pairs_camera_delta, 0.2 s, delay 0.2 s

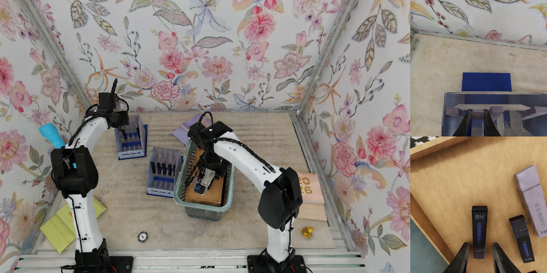R 29 147 808, 2 62 78, -90 -34 29, 28. L -396 -77 1033, -8 -3 100, 99 -13 7, 13. Camera 884, -1 -63 -78

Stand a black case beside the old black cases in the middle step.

R: position x=+1 y=-1 z=-2 rotation rx=+0.2 ry=-0.1 rz=+0.3 grip=-1 | L: position x=+0 y=+5 z=-3 rotation rx=-1.1 ry=+0.2 rz=+0.0 grip=-6
